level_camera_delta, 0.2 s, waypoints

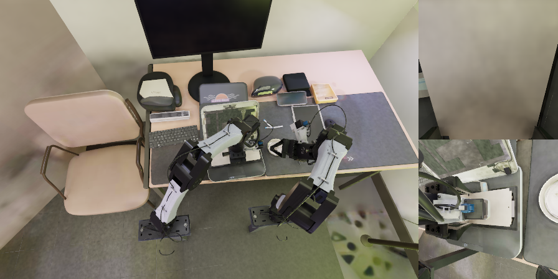R 260 791 356, -61 70 37, 78 61 11, 92. L 96 923 399, 1 100 4, 13 4 -99, 76. Camera 968, -2 89 46, 100 2 0

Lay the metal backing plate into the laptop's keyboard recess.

R500500500500500500500 L496502499501500502493
